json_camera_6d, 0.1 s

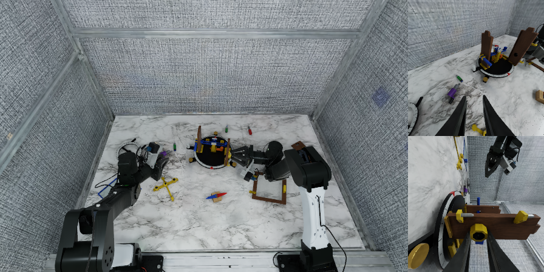R 123 84 958, -99 -10 9, -1 -60 -80, 25. L -165 93 885, 53 -37 76, 82 45 -35, 28. Camera 885, 0 -63 -78
{"right": {"position": [0.123, 0.084, 0.958], "rotation": [-0.134, 0.791, -0.597, -0.005, -0.603, -0.798], "gripper": 0.025}, "left": {"position": [-0.165, 0.093, 0.885], "rotation": [0.214, -0.814, -0.541, 0.820, 0.451, -0.353], "gripper": 0.028}}

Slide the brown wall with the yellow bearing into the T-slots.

{"right": {"position": [0.124, 0.084, 0.958], "rotation": [-0.130, 0.788, -0.602, 0.002, -0.607, -0.794], "gripper": 0.011}, "left": {"position": [-0.165, 0.093, 0.885], "rotation": [0.214, -0.815, -0.539, 0.820, 0.450, -0.354], "gripper": 0.029}}
